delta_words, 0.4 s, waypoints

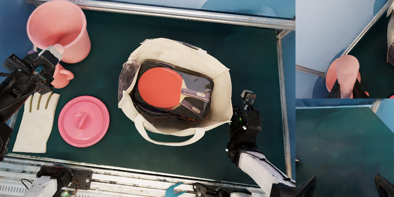R 364 746 178, 25 49 83, 96 -3 -27, 97. L -233 429 224, 37 33 87, 60 63 -50, 19. Camera 803, 1 97 25, 100 -1 0

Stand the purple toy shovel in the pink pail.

R right 0 tipaway 0 L left 3 up 25 away 14 tipaway 5 ccw 1 tipright 2 close 19
